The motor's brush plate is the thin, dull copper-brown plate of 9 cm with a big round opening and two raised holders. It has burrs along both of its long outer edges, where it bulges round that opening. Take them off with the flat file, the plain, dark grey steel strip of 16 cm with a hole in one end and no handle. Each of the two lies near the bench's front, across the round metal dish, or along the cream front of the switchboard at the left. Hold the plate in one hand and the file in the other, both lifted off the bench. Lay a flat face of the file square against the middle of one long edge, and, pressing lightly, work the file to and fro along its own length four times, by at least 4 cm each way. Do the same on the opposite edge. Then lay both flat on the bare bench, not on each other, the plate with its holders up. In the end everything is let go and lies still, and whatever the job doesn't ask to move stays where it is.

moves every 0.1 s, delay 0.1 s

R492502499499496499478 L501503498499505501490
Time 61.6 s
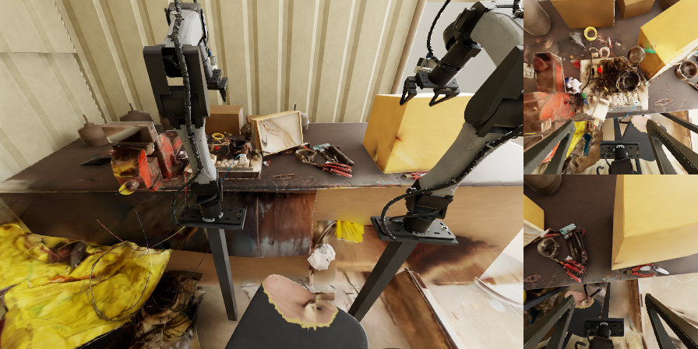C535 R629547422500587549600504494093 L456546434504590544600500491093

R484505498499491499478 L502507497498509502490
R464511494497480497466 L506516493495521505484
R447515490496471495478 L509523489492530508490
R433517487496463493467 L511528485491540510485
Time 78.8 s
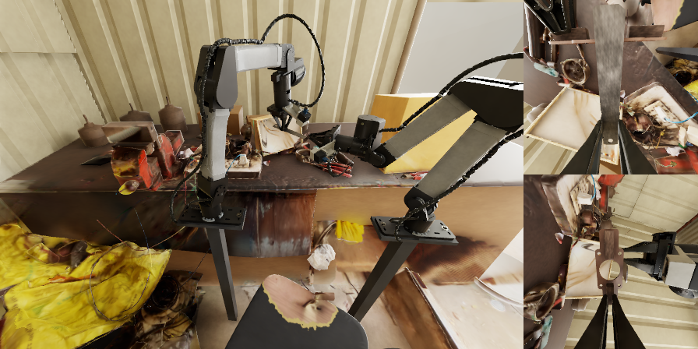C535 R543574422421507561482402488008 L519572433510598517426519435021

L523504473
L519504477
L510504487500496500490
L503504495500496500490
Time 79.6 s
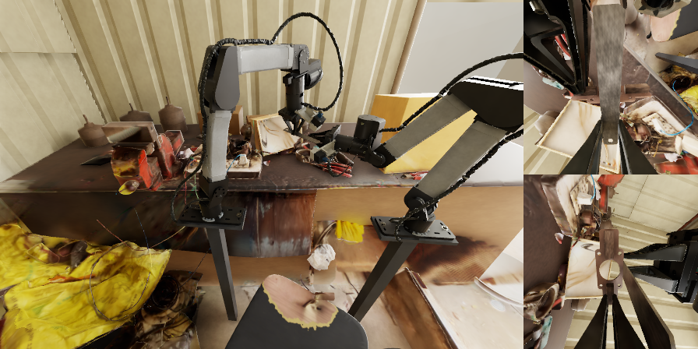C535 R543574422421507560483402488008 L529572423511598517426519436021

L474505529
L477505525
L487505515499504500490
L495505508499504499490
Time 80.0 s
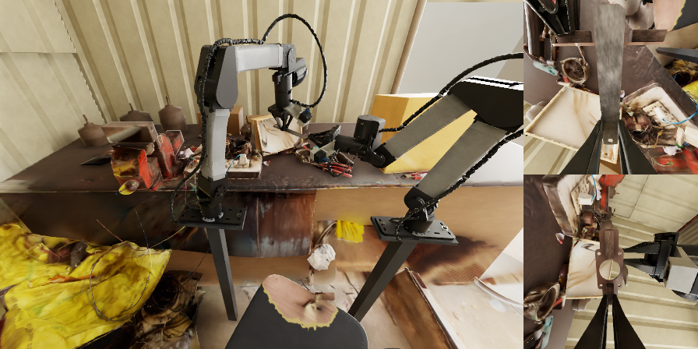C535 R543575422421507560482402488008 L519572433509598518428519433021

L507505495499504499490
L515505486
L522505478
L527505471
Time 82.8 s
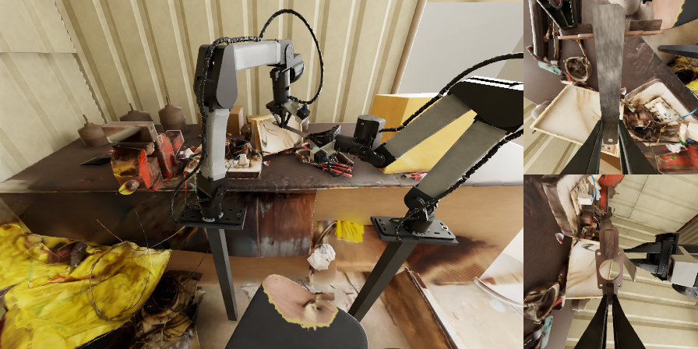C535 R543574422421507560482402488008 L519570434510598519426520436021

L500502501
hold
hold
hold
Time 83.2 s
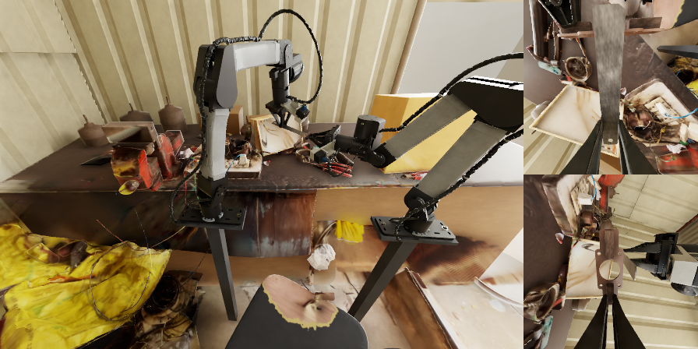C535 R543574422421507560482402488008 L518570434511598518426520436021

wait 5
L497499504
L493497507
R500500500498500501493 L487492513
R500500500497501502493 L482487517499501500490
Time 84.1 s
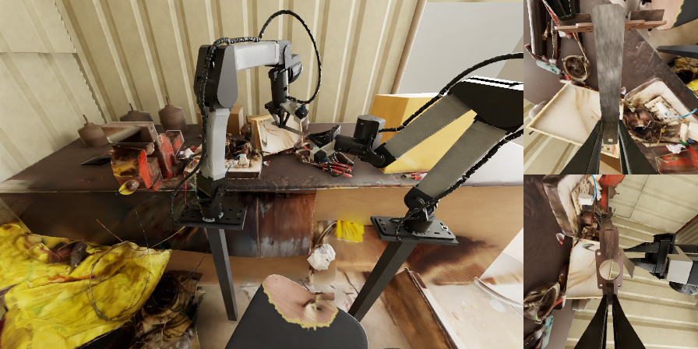C535 R543575422421508560482402489008 L517570436511598518426520435021

R500501498487503508493 L484487515
R500502497478506514493 L487490510
R500505495464509523493 L493495501498503500490
R500509494453513529493 L498497497
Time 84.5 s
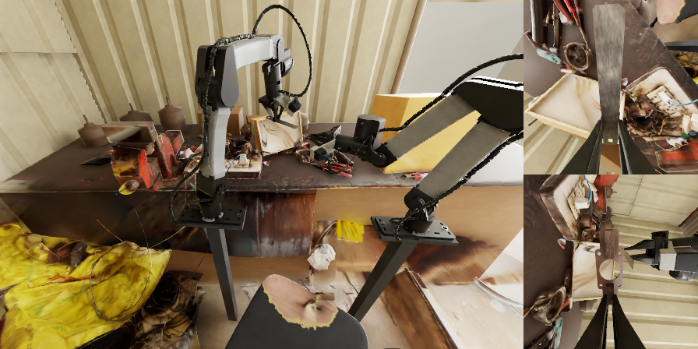C535 R543574421421509561490400501008 L512567442511598518427520435021

R501512494445516535493 L500498496
R501514494442519539493 L500498497
R499514494443522543493 L500498498
R498513493444526546493 L500498498
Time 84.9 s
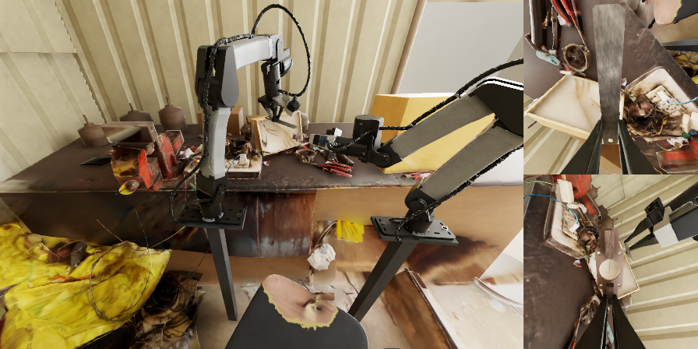C535 R541576417424514564524415548008 L512567441511598517426520436021

R496510493447527550493 L500498498
R496507495450529552493 L500498499
R495505499454529556493 L500498499
R493503501457529559493 L500498500
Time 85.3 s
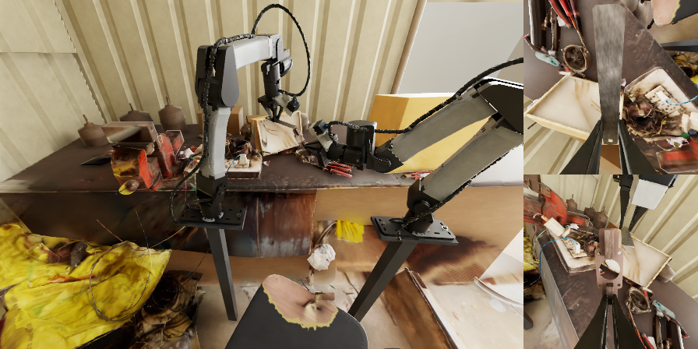C535 R538580412431518570563468570008 L511567441511598516426519436021

R492497503461528563493
R491490503464527567493
R492484504467523570493
R493483504469519572493
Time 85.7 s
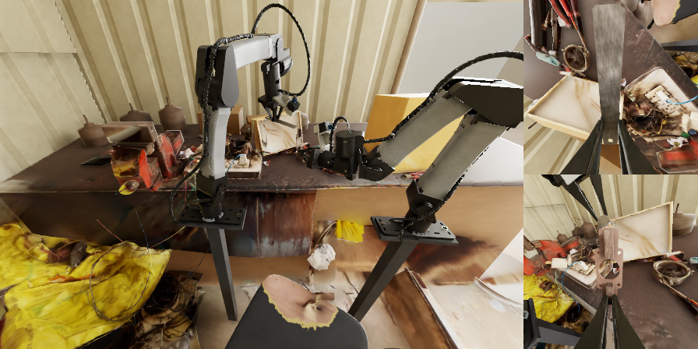C535 R534584410440515579578534553008 L511566441511598516426519436021

R496483505472515571493 L502500497
R496483504474512569493 L504500495
R497483503480509557493 L511502488
R497484501485507546493 L516504482
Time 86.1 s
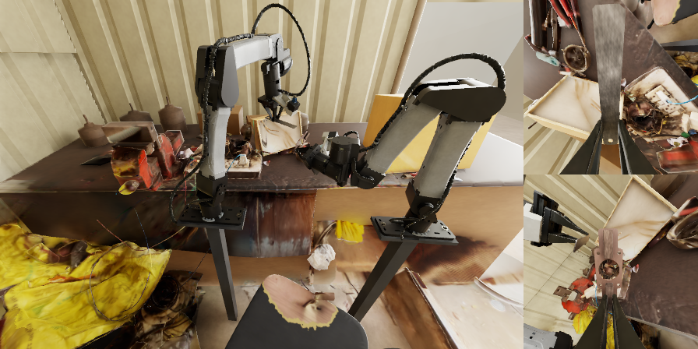C535 R531583410446503584545586525008 L512566441512598516426519436021

R499487501491505530493 L522507476
R501493501495504517493 L523506475
R502498501498503508493 L517503482503497500490
R501501500500502503493 L512501488503496500490
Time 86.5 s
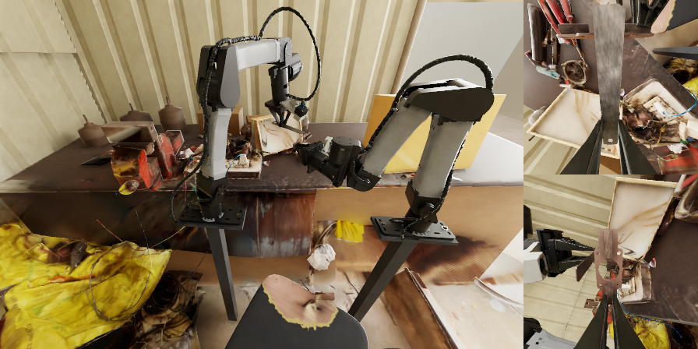C535 R530579411449496586518597515008 L518569434511599513424517437021

R500502500 L505499495504496500490
R500504500 L500499499503496500490
R500504500 L498499500503497500490
L498498500503497500490
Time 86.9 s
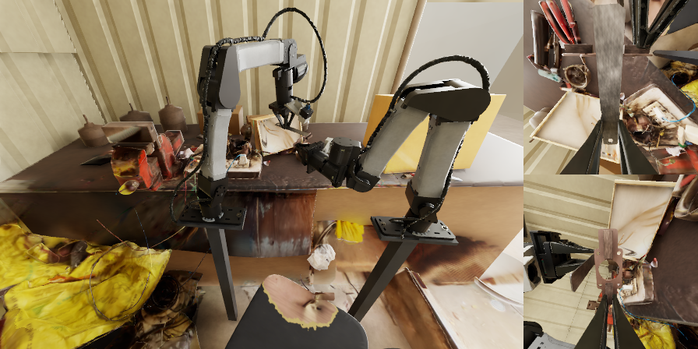C535 R531579411451495587515598514008 L521570431511598513425517436021

L498498500503498500490
L498498500503498500490
L499498500
hold
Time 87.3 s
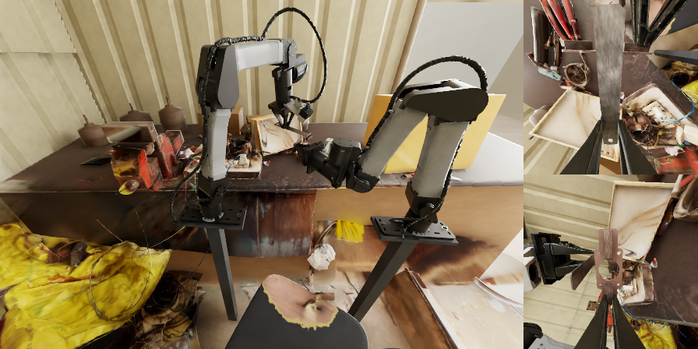C535 R531579411451495587515598514008 L520569431511598515426518435021

hold
hold
hold
hold
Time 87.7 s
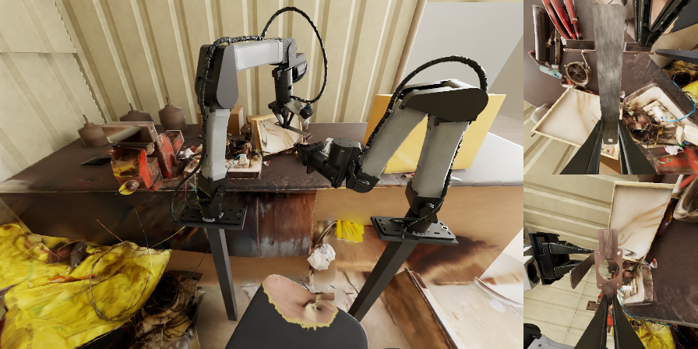C535 R531579411451495587515598515008 L521569431511598517426519435021

hold
L499504504502500503490
L499507508504499505490
L498509510504499504490
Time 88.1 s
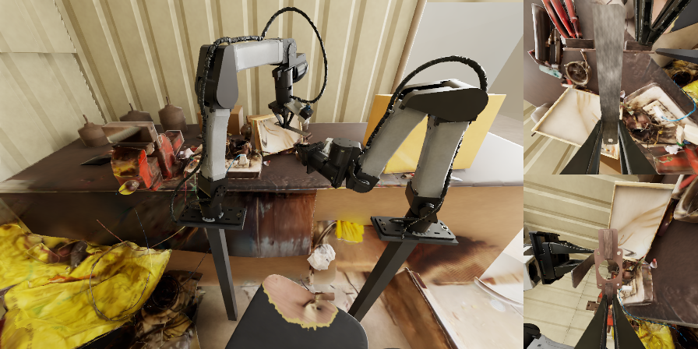C535 R531579411451495587516598515008 L520569431510598518426519435021

L497511511503499503490
L497512509
L498510508
L506506500
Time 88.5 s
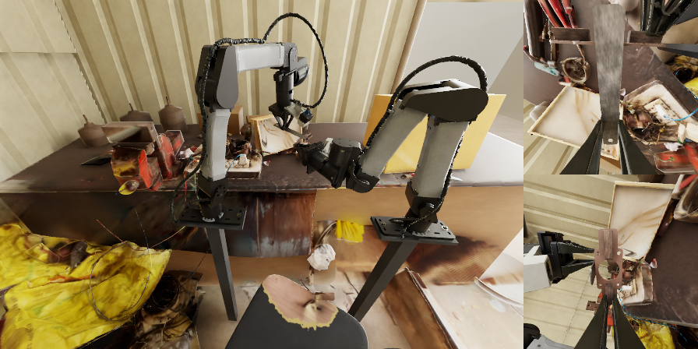C535 R531579411451495587516598515008 L520572433507598520426519436021

L511504492
R500497499 L518503484
R500497499 L524502476
R500497499 L523502475
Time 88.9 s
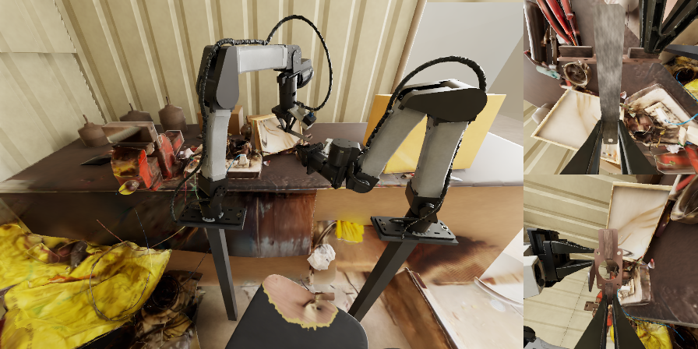C535 R531580411452496588517598514008 L524573429507597521425519437021

R500497500 L520501477
R500498500 L510502488499496501490
L504502496499496501490
L493502510499497501490
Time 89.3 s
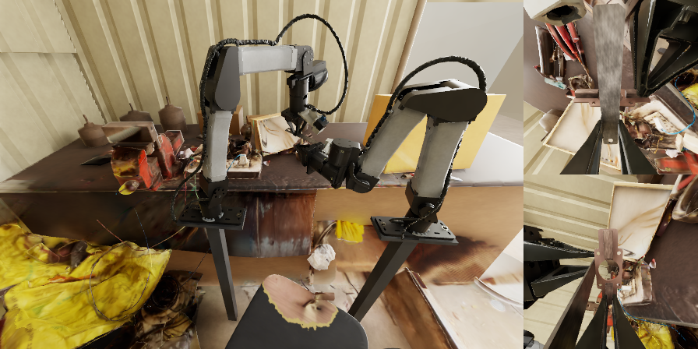C535 R531579411452495587516598514008 L531572422509597521425520437021

L486502518
L478502527
L474502532
L475502530
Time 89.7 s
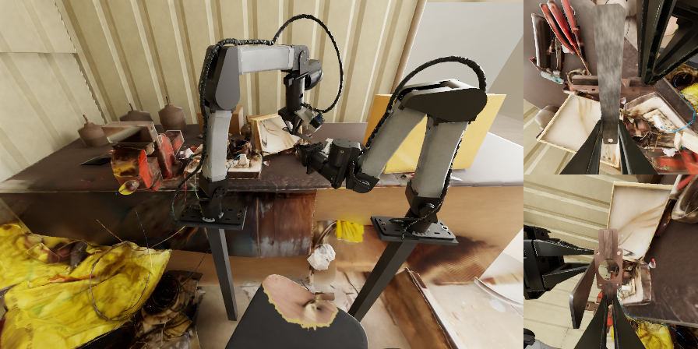C535 R531580411452495587517598514008 L527572426508597521427520435021

R500497500 L478502527
R500497500 L486503517499503501490
R500497500 L494503510500503501490
R500497500 L505502498500503501490
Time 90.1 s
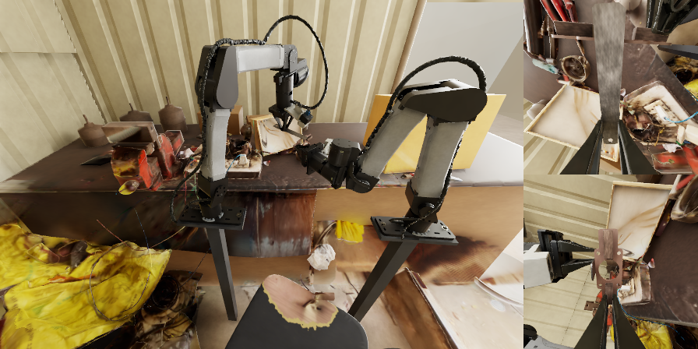C535 R531580411452496587517598514008 L520572433507598521427519434021

R500497500 L512502489
R500497500 L519502481
R500497500 L525502474
L523502474
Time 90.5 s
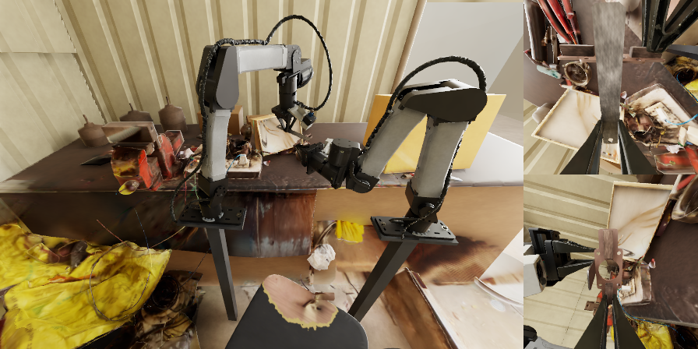C535 R531579411452495587516598514008 L524572429508597521425520437021

L520502477
L511502488499497501490
L504502496499497501490
L493503509499497501490
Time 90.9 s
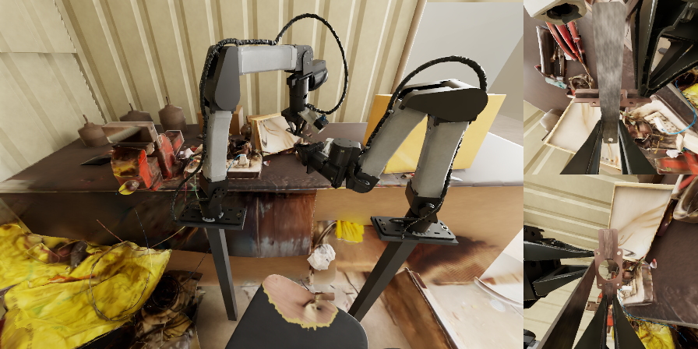C535 R531579411452495587516598515008 L531572422509597522425521438021

L486503518
L479503526
L473503532
L474504530
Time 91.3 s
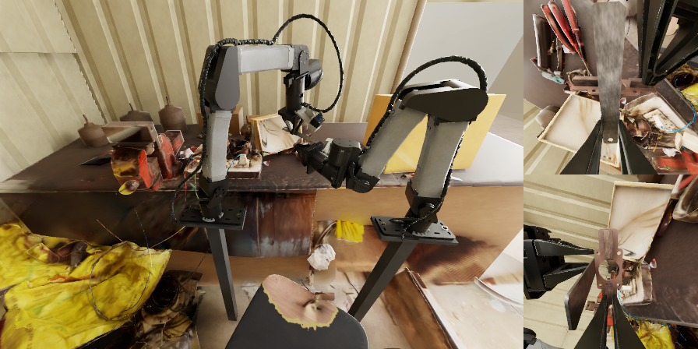C535 R531579411452495587516598514008 L527572426508597522427521435021

L477504527499503501490
L486504517499503501490
L493504509499503501490
L505504496499503501490
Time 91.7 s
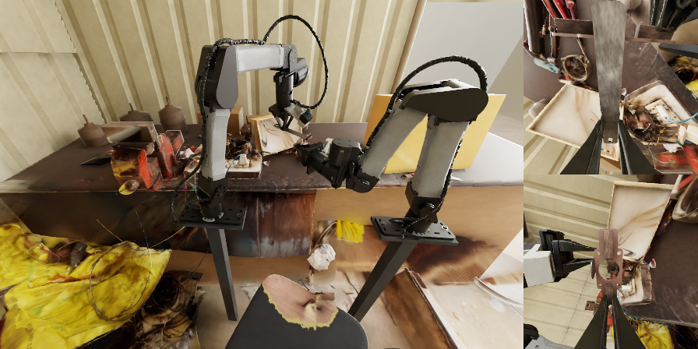C535 R531579411451495587517598514008 L520572434507597522428520434021

L512504487
L519504479
L524504472
L522504473
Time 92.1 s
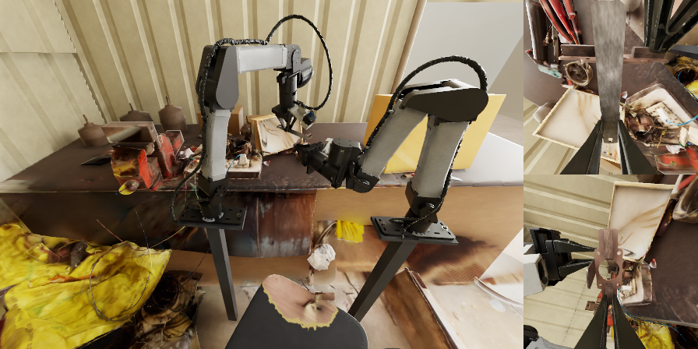C535 R531579411452495587516598515008 L524572430508597522425521437021

L518503476499497501490
L509503487499497502490
L503503495499497502490
L492504508499497502490
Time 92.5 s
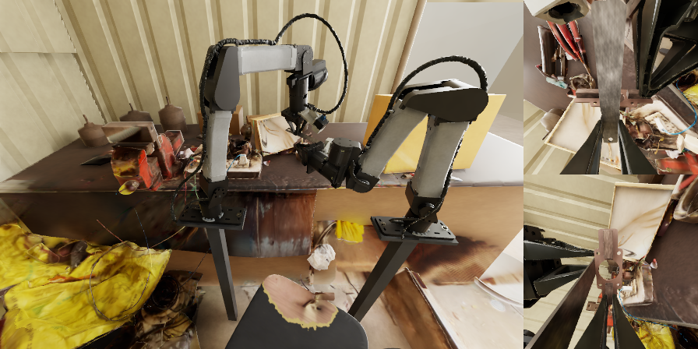C535 R531579411452494587516598515008 L531572422509597522425521437021

R500502500 L485504517499498502490
L478504525
L472504532
L473505530
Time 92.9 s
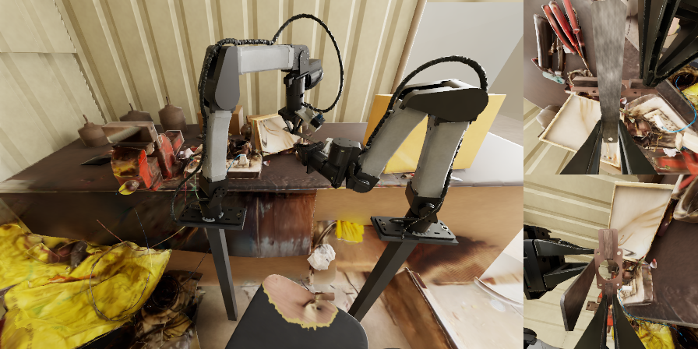C535 R531579411452495587516598515008 L527572427508597522427521435021

L476505526498502502490
L486505516498503501490
L494505509498503501490
L506504496499503501490
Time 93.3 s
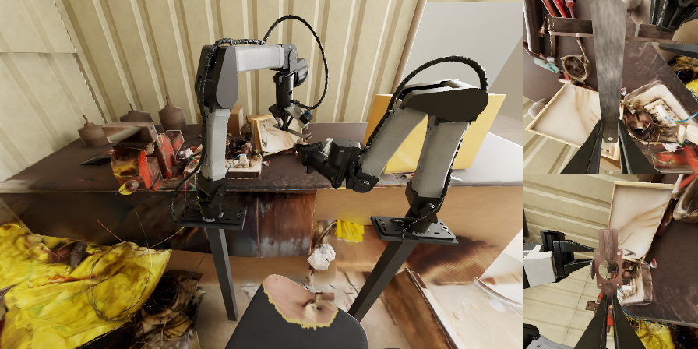C535 R531579411451495587516598515008 L520572434507597522428520434021

L513504487499503501490
L520504479
L525504473
L522504474
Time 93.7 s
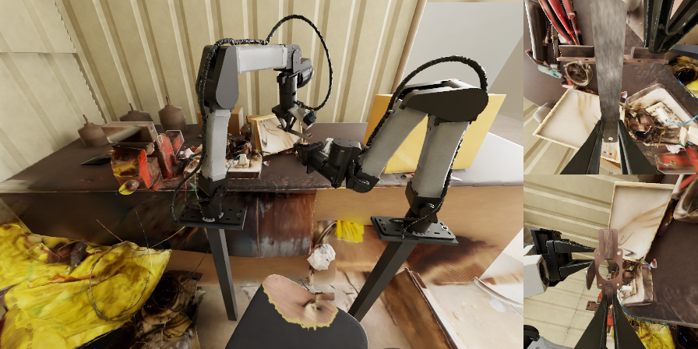C535 R531579411452495587516598515008 L524572430508597522425520437021

L518503477498497501490
L510504487499496501490
R500502500 L504504495499496501490
L493504508499497502490
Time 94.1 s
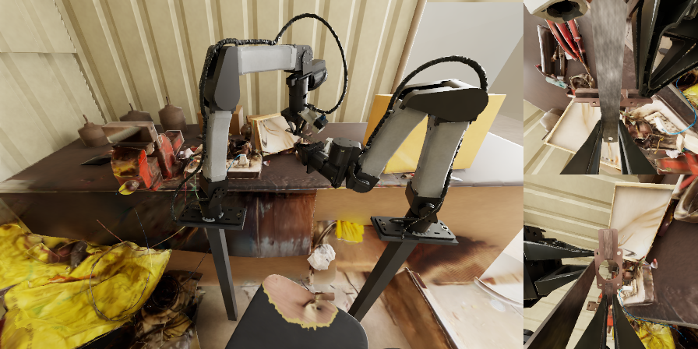C535 R531579411452494587515598515008 L531572422509597522425521437021

R500502500 L486504517499498502490
R500502500 L479504524
L476505528
L480505522
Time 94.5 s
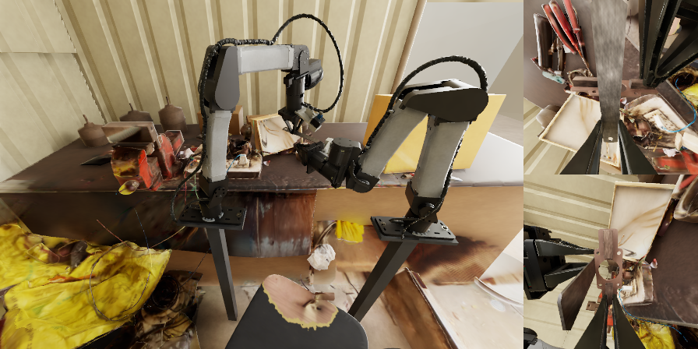C535 R531579411452495587516598515008 L527572426508597522427521435021

L484505517498503501490
L488505514498503501490
L489504514498503501490
L490504513
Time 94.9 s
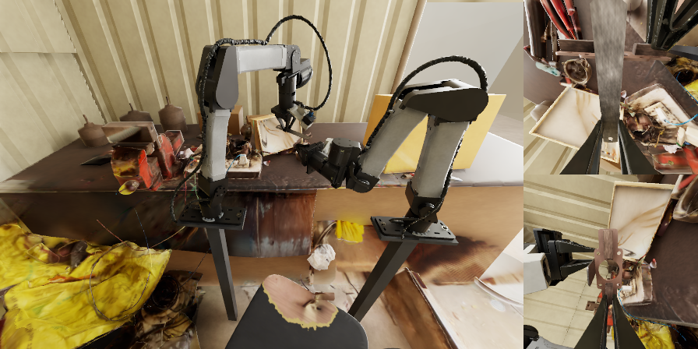C535 R531579411452495587516598515008 L522572431507597522427520434021

L494504509
L497504506
L499498503
L498491501
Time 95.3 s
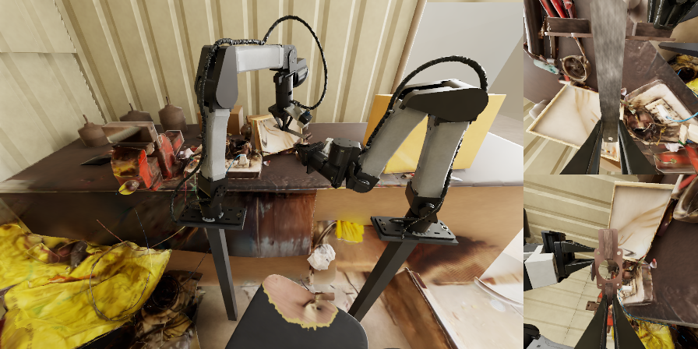C535 R531579411452495587516598515008 L520572434507597522426520435021

L498491502
L498494502
R500502500 L498501501
R500502500 L498503501
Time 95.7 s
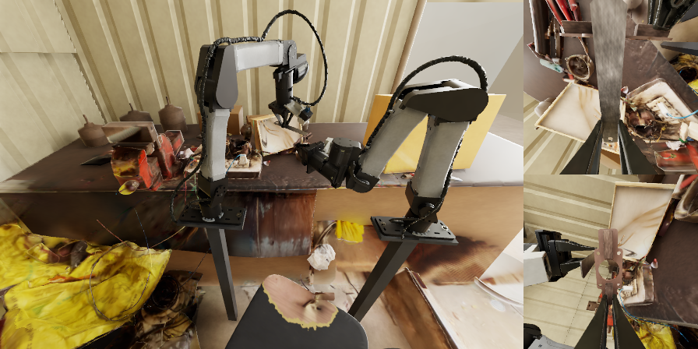C535 R531578411452494587515598515008 L520569434508597523426521436021

R500502500 L499502502
R500502500 L499502503
R500502500 L499503503
R500502500 L500504502
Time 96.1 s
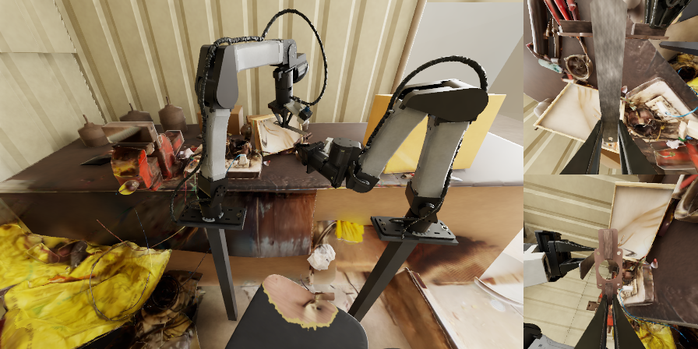C535 R531578411452494587515598515008 L520569434508597522426520436021

L500503500
R500502500
R500502500
hold
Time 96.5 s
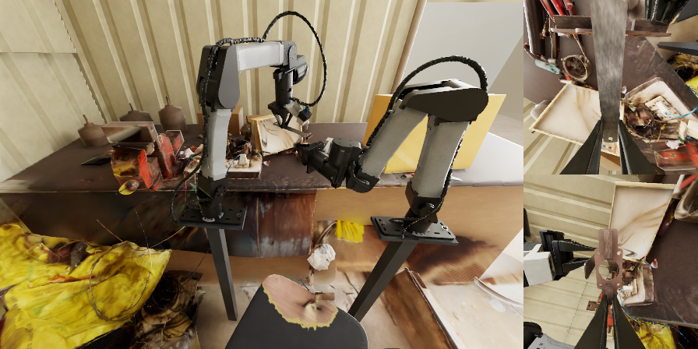C535 R531578411452494587515598515008 L519570434507598520426519436021

hold
R501502499 L497499503
R502502498 L493498506
R504503496 L487500509500495500490
R506504493 L483502510500490500490
R514505494497498495493 L484509502498479500490
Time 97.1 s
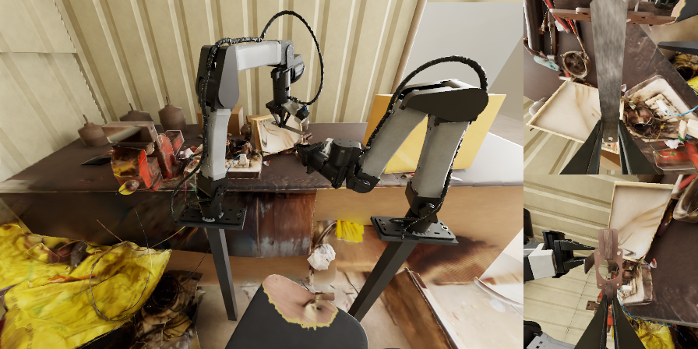C535 R531579410451495587516598515008 L517570436507598521427519434021

R521504496494496491493 L486517493496468500490
R535503502488492481493 L490524484495457500490
R544505507483488473493 L492524481496450500490
R552518510477484462493 L494523481498446500490
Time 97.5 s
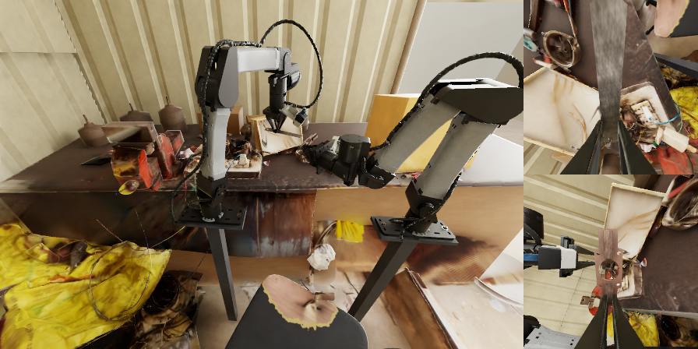C535 R539577410447504585525596511008 L512577434500599514449512415021

R553539505471480452493 L496522481498444499490
R542555499466475444493 L497525485499442499490
R538555494464473442493 L499527489499441500490
R522555487463471444493 L502532494498442500490
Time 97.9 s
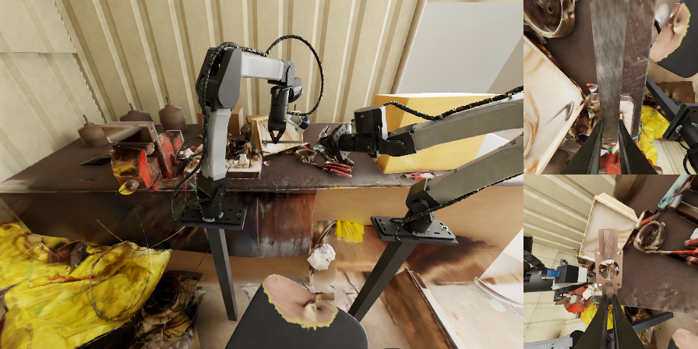C535 R554579418448539576557582498008 L511585428493600506499506400021

R507557482463471447493 L505538497497442500490
R496558480465473450493 L505545498495442500490
R496551482468476452493 L505546498495443500490
R496543485475480459493 L505546499496450500490
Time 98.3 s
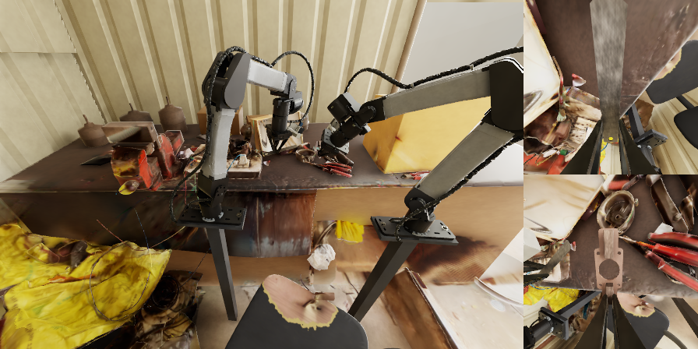C535 R554595418467584542592539494008 L513596426491600497550502413021

R500539489480483464493 L504547500497456500490
R509541491487489473493 L503548501499469500490
R512541494493494482493 L502549501500480500490
R512533497498498490493 L502541502502488500490
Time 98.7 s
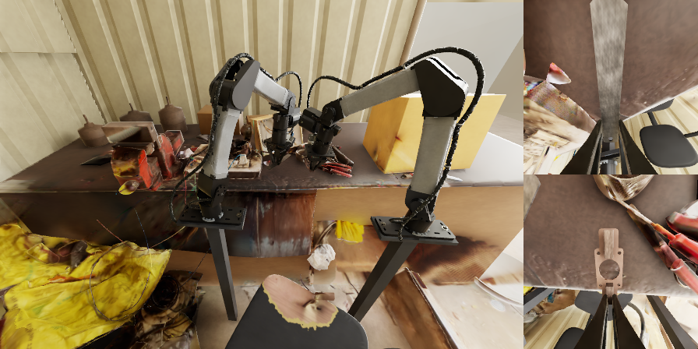C535 R550608416489597519599510506008 L514608426493599489578499437021

R508527499500499494493 L501533503502493500490
R505518501502500496493 L501522504503496500490
R503512503502500498493 L499515503502497500490
R503506502502501498493 L498510501
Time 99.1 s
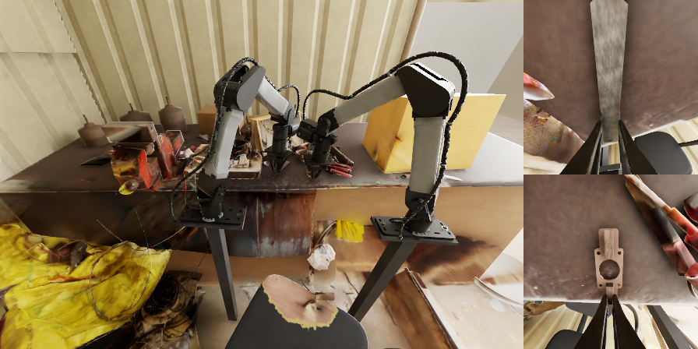C535 R553618415496599515600503509008 L516618426495599489583498444021

R503504502502501498493 L496508498
R504504501501501497493 L495508497
R505504500501501497493 L494507496500498503490
R506504499501501497493 L494507496500499503490
